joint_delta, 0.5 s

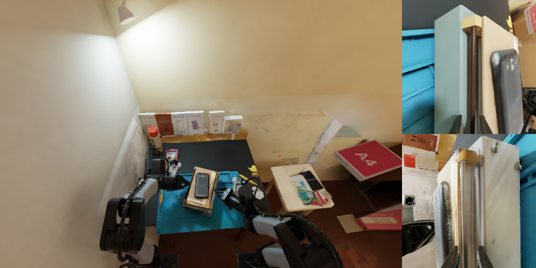R joints 19 78 12 42 -24 66, 284 -57 95, 65 66 -38, -10 -42 -90, 20. L joints -2 92 49 -22 47 -8, 326 96 101, 27 -73 -62, -21 -68 71, 17. Camera -83 23 899, 69 -1 -73, -2 -100 -1

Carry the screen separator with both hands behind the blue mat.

R518525505527516508499 L490502487528495485499
